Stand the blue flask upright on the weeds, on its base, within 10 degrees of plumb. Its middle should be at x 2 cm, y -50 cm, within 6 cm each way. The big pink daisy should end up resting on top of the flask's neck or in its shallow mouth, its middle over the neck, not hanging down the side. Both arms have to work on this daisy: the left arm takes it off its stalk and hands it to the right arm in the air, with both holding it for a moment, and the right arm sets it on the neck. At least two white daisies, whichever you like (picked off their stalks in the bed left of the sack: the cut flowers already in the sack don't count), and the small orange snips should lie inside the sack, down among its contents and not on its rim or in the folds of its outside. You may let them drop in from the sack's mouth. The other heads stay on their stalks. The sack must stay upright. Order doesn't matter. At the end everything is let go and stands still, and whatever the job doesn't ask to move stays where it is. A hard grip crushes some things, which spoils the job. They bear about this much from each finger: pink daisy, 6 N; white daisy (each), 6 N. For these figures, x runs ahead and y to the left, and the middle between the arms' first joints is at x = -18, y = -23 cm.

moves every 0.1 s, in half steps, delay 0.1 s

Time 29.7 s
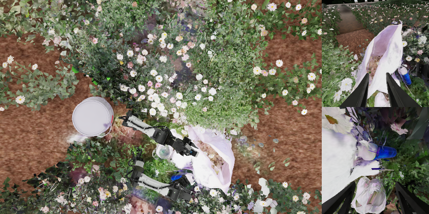C592 R544950118525597505417524449084 L559897178584537461457502410036

R504572474557618534500 L386440606495476495500
R508572475557618534500 L391440611495470493500
R511572473559618535500 L394432618495466493500
R513572472557618532500 L395436628495456491500
R515572470557618532500 L397442636495448493500
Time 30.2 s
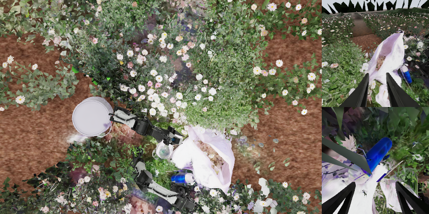C592 R546964110516596522403511523084 L538882198592528473471503404036

R515568472556612530500 L408460646497438495500
R517564474552606529500 L419470652496430499500
R507552483541576523500 L435484641496432501500
R500540490529548519500 L444490622496438501500
R496524499520526512500 L454496587496454501500
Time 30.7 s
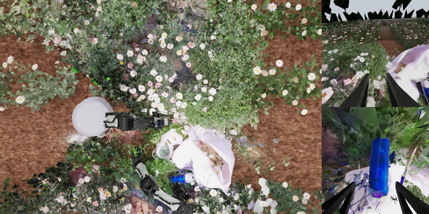C592 R549976103519591536433485573084 L522870229597518517517502401036

R493516507515516509500 L467498559496468501500
R492510509513510506500 L482498523496488501500
R490510510513508508500 L494500501
R490508508513506506500 L502504488497506504500
R490508508513506506500 L506508489497506504500
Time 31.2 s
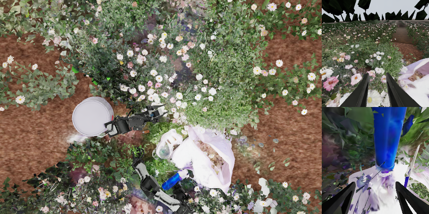C592 R549977102520590537438482577084 L516868240591517538538501408036

R490508508511506508500 L505508493497504504500
R490506510509504508500 L502508502
R490502510507502507500 L502508502
R490500510505500505500 L502506500
R490500508503500505500
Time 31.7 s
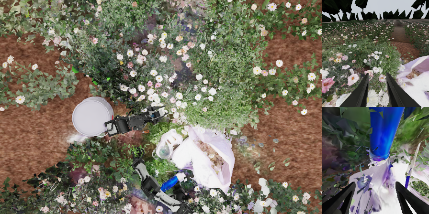C592 R549978102520589540441479578084 L516869239592519535535501406036

R493500507
R495500505 L498498502
R496500501 L498496502
R498498502 L498496502
L498496500
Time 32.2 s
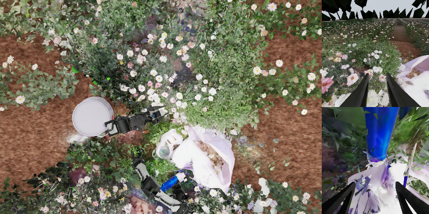C592 R548978103519589541441476578084 L517870239592520535535501406036

L498496500
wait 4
R489506492490496508507
R478514484480494519507
R460526473464488534500
R445536464449484548500
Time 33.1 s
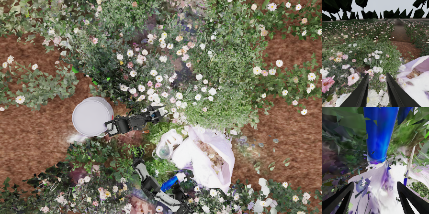C592 R546980102515591538442477578090 L517870239591519535536501407036

R441542463439480556500
R438542461435480560500
R440544457433482557500
R445546452432482555500
R461556459442484541500
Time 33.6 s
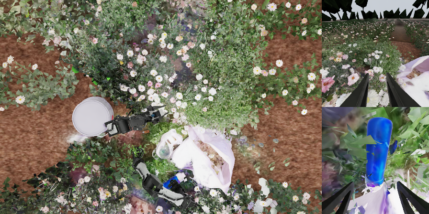C592 R536987100480598509439480576090 L517870239591519535536501407036

R482568466452486528500
R501578474467492513500
R518582479478494500500
R515568484486496498500
R510556488488496500500
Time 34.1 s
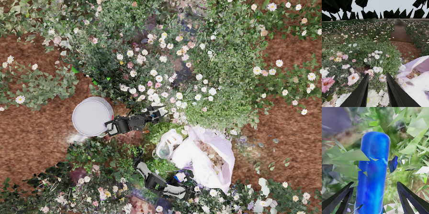C592 R529999100463593493437481575090 L517870239591519535536501407036

R510536488490496500500
R513524486490496500500
R513514484488496498500
R513512484488496498500
R511512484490496498500
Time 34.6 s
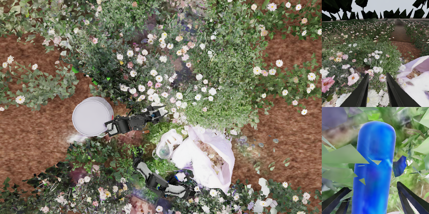C592 R529999101463593493437481576090 L517870239591519535536501407036

R511510484490494500500
R510510488492496501500
R508508491494496501500
R505502493
R503498494
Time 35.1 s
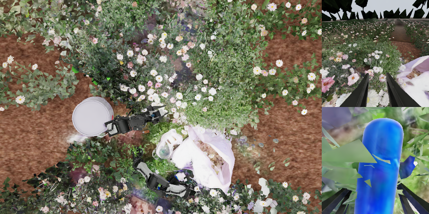C592 R530999099463592489436484575090 L517870239591519535536501407036

hold
hold
hold
R502498500500500498492
R502498500500500498492
R502498500500500498484
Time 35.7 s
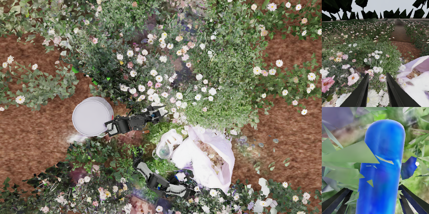C592 R530999099463592488436484575085 L517870239591519535536501407036

R500498500500500498484
R500498500500500498484
R500498500500500500484
R500498500500500500484
R500498500500500500484
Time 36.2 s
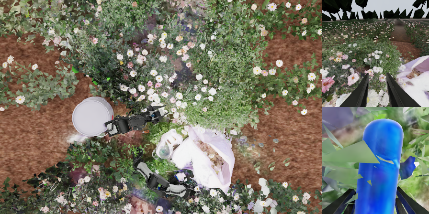C592 R530999099463592488436485575066 L517870239592519535536501407036

R500498500500500500492
R500498500500500500492
R500498500500500500492
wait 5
R497484504504500499490
R495468507509500497490
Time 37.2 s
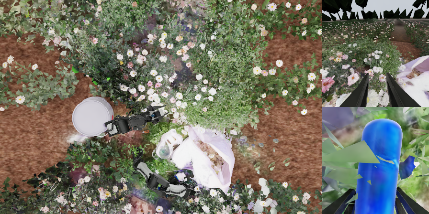C592 R530999099463592487436485575065 L517870239592519535536501407036

R499436516518500481490
R504404525527500464490
R505384529536502443490
R500382533543502430490
R493404539547500427490
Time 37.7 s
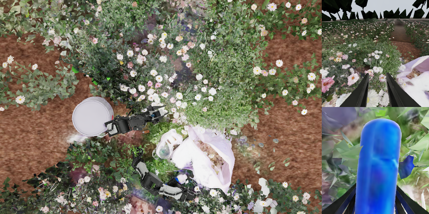C592 R533991099489599498435494576064 L517870239592519535536501407036

R490428547549498427490
R500444549548496423490
R511448544543496414490
R520452538538496407490
R527452531533496402490
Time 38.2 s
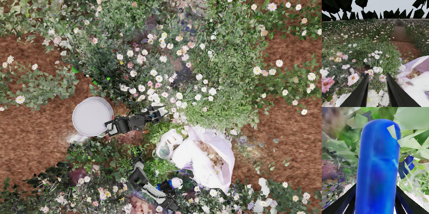C592 R526984104523595522439496579064 L517869239592519535536501407036

R530456526532498400490
R530458524528498397490
R527456521526500395490
R525450521522502394490
R520458514518504418490
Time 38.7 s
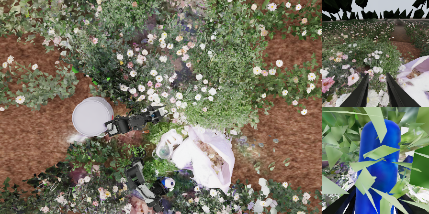C592 R522984110565565539445503584064 L517869239592519535536501407036

R515474507516506442490
R516478501511504459490
R516476501508504467490
R518470499505504470490
R518470499505504472490
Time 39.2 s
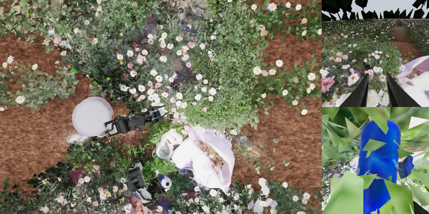C592 R522985111573554542447507584064 L517869239592519535536501407036

R518472499506506475490
R516474499508506477490
R516474499506506479490
R515476496505504481490
R513482498505504485490
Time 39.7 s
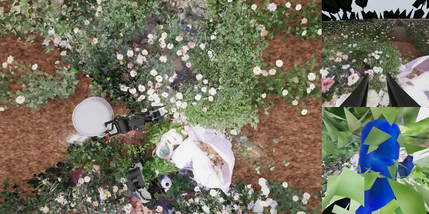C592 R523983111577549542448509585064 L517869239592519535536501407036

R511486498504502489490
R506490499501502494490
R504496499
R500498500
hold
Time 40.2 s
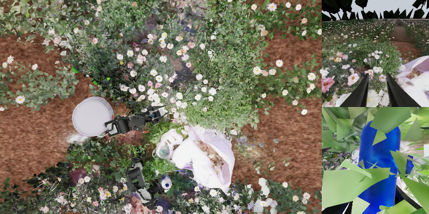C592 R524981111580544541450511586064 L517869239592519535536501407036

hold
hold
R498506500507498497490
R496512499511498494490
R497524495513498494490
R497528493513498496490
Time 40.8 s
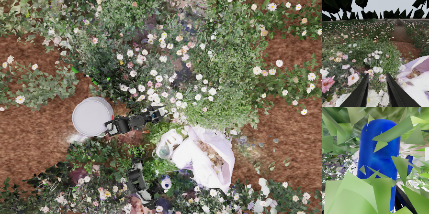C592 R524984110581541543450509586064 L517869239592519535536501407036

R498522500511498498490
R498518502508500499490
R498510502
R495510503
R495510503
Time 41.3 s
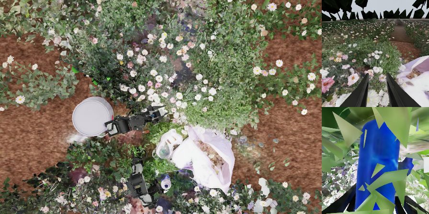C592 R524986110581538544450506586064 L517869239592519535536501407036

R495510503
R495510503
R495510503
R495510503
R495510503
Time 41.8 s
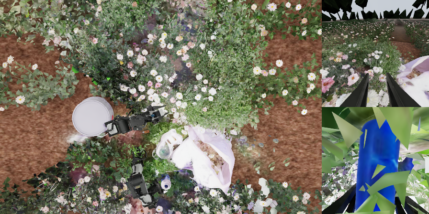C592 R524986109582536544451506587064 L517869239592519535536501407036

R495510505499496506490
R495510505499496506490
R495510505499496506490
R495510503499498506490
R495510503499498506490
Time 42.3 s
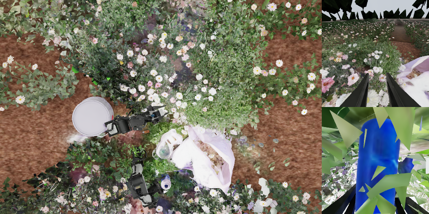C592 R524986109582536544451506587064 L517869239592519535536501407036

R495510503499498506490
R495506503499498506490
R498504502499498506490
R498502502499498506531
R498502502499498504531
R500498500502500502521
R504492499
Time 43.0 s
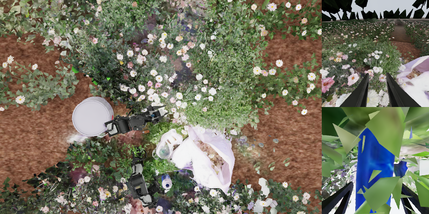C592 R523987110580539545449505586093 L517869239592519535536500407036

R504490499
R504488499
R504488499
R504488499
R504488499
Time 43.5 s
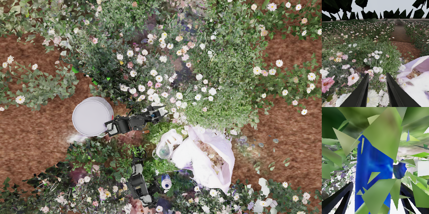C592 R523988110580540545449505586093 L517869239592519535536500407036

R504488499
R492482501503498496500
R477476502502496498500
R459470491
R448470483500494498500
R440472481502490502500
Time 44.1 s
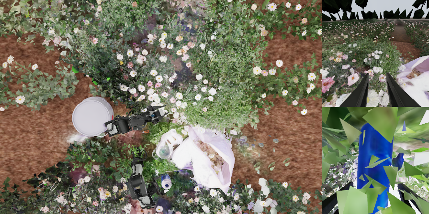C592 R520983107582537544451505587093 L517869239592519535536500407036

R435472487502488502500
R446478486499490504500
R454488484499494504500
R472496495501494504500
R481500503503492505500
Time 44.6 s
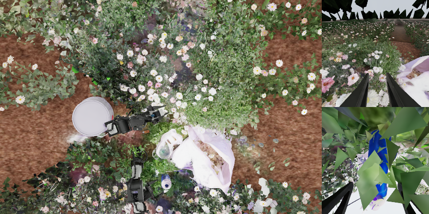C592 R512980101583537541453508588093 L517869239592519535536500407036

R488502510503492505500
R488502510503492505500
R488502508503492505500
R488502508503492505500
R491502505503494505500
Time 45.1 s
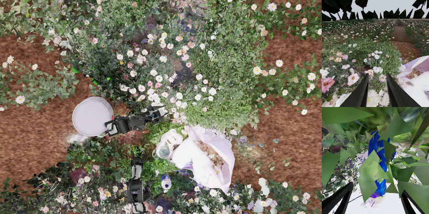C592 R511980101582537543451507587093 L517869239592519535536500407036

R495502505
R497502504
hold
hold
hold
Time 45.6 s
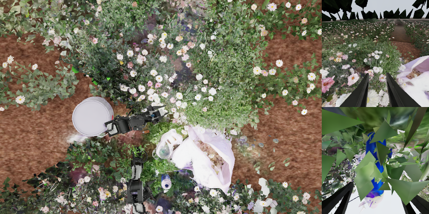C592 R510980102580539545449505586093 L517869239592519535536500407036

hold
R497498493489498502460
R492496486479496506460
R485484469447490513476
R480470452418484518500
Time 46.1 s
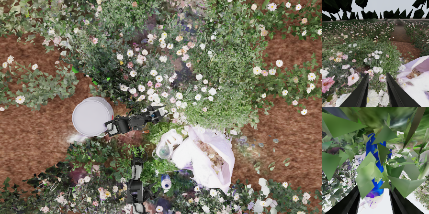C592 R509980101578542546447508584053 L517869239592519535536500407036

R477446435390482524500
R477434423377482527500
R480416426375484529500
R482402426373486531500
R486390451373480533500
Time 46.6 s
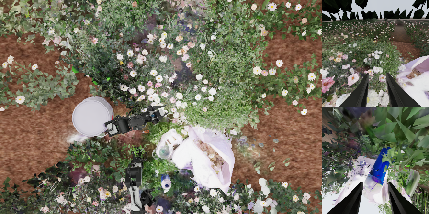C592 R504966093567572517435546561052 L517869239592519535536500407036

R487380471372476535500
R497402516383452532500
R508422550391430534500
R515448568403410530500
R517462576412400527500
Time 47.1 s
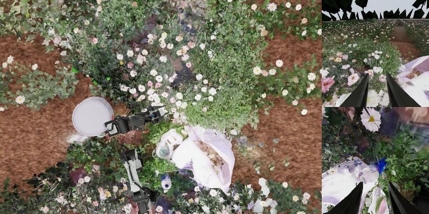C592 R505948103553583484415553495052 L517869239592519535536500407036

R512474573421396523500
R512480571424394519500
R507484566429392514500
R507488564432390508500
R504490558434392505500
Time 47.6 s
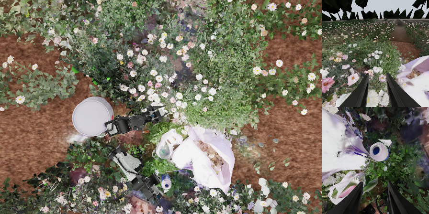C592 R506947121551586490435530430052 L517869239592519535536500407036

R505492556435390501500
R505494554438390497500
R505494552440390494500
R508492550445390488500
R510492548448390485500
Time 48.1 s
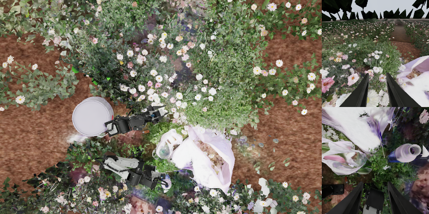C592 R502947139548588504511498401052 L517869239592519535536500407036

R511490551453390480500
R512490557457390476500
R511488563464390473500
R510488569469388470500
R505490574475388471500
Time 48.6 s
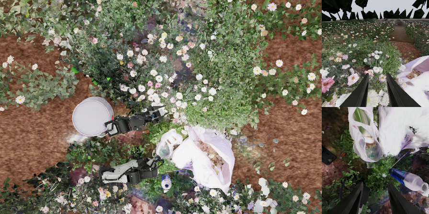C592 R499948152541589519577477440052 L517869239592519535536500407036

R502492580477388472500
R497494585480386472500
R495498588480386474500
R491500588482388475500
R486500591484384473500
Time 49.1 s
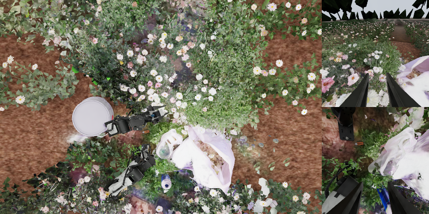C592 R492950164526592530595470509052 L517869239592519535536500407036

R490506592485384471500
R493510596487382471500
R513540614486382473500
R530568633486384475500
R536608634489394484500
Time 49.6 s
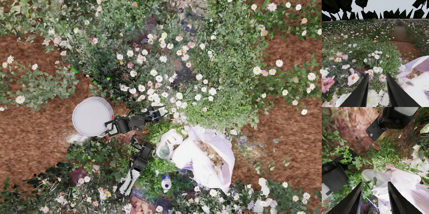C592 R487959177507598518555481582052 L517869239592519535536500407036

R534630632492402490500
R527636610497416495500
R520630595502424500500
R510600569506448501500
R504574549506466503500
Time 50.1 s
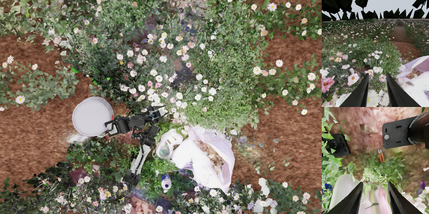C592 R490985188496600496513505599052 L517869239592519535536500407036

R501536543514482500500
R501518541516488499500
R499510538519492497500
R500508536517494497500
R498508534517496497500
